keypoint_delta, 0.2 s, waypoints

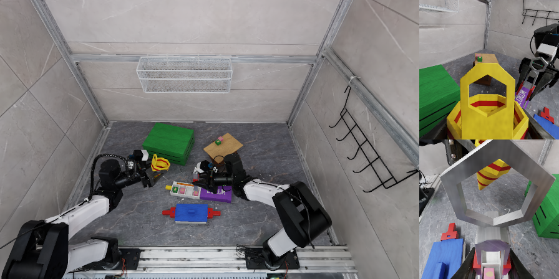R -46 738 406, -94 32 15, 15 0 99, 31. L -193 678 435, 85 12 51, 52 -11 -84, 67. Camera 877, 1 76 65, 100 -1 0

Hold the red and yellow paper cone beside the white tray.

R505466502503498557522498543 L500500500496501506504500494
